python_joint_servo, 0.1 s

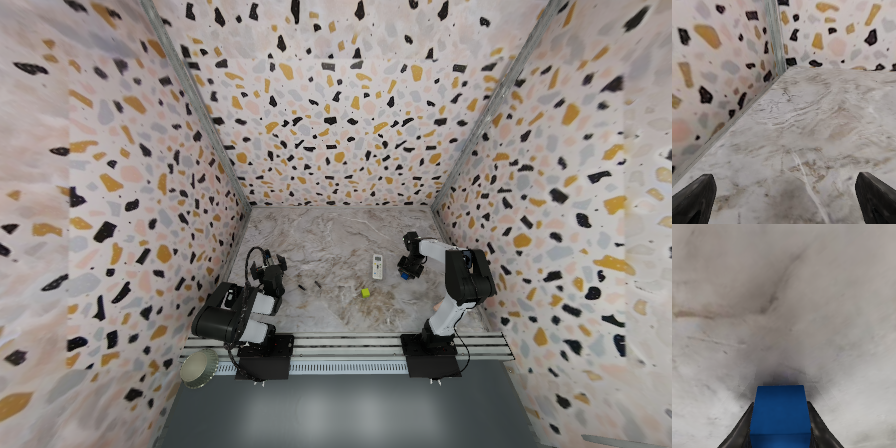R joints 3 102 58 -47 0 40, 285 -287 15, -2 1 -100, -60 -80 1, 29. L joints -10 83 6 61 -38 -2, 313 351 117, 86 46 -21, 44 -89 -13, 94. Camera -139 49 877, 66 -1 -75, -1 -100 0
right.servo_j([0.057, 1.789, 1.009, -0.828, -0.003, 0.707])
right.gripper.move(0.029)
left.servo_j([-0.182, 1.444, 0.099, 1.067, -0.655, -0.037])
left.gripper.move(0.094)

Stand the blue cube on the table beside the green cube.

right.servo_j([0.069, 1.740, 1.072, -0.944, -0.003, 0.711])
right.gripper.move(0.000)
